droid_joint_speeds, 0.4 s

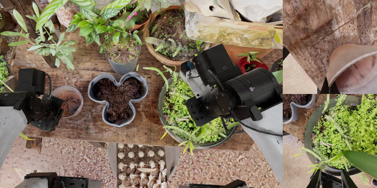R joints 28 80 86 -84 0 -3, 232 -151 221, 17 9 -98, 50 -86 1, 36. L joints 5 75 46 -53 5 -68, 233 276 68, 16 -6 -98, 93 -31 17, 3. Camera 51 -7 797, 35 2 -94, 5 -100 0

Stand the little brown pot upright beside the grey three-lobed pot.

[0.00, 0.00, 0.00, 0.00, 0.00, 0.00, 0.62, 0.02, 0.04, -0.09, 0.13, 0.00, 0.01, 1.00]
